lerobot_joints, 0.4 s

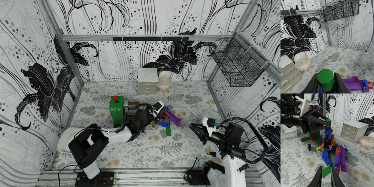R joints -25 36 25 -30 -75 -40, 203 -225 214, 60 78 -16, 79 -61 1, 18. L joints -50 97 47 48 0 9, 320 -74 231, 64 -77 -2, -75 -63 -19, 26. Camera -125 60 884, 64 -1 -77, -1 -100 0
{"right_j1.pos": -25.4, "right_j2.pos": 35.5, "right_j3.pos": 24.8, "right_j4.pos": -29.7, "right_j5.pos": -75.0, "right_j6.pos": -39.5, "right_grip.pos": 19, "left_j1.pos": -49.7, "left_j2.pos": 96.9, "left_j3.pos": 47.1, "left_j4.pos": 48.3, "left_j5.pos": 0.4, "left_j6.pos": 8.9, "left_grip.pos": 27}

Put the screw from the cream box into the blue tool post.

{"right_j1.pos": -25.4, "right_j2.pos": 35.5, "right_j3.pos": 24.8, "right_j4.pos": -29.7, "right_j5.pos": -75.0, "right_j6.pos": -39.5, "right_grip.pos": 18, "left_j1.pos": -39.6, "left_j2.pos": 99.3, "left_j3.pos": 50.8, "left_j4.pos": 46.7, "left_j5.pos": 31.8, "left_j6.pos": 11.9, "left_grip.pos": 9}
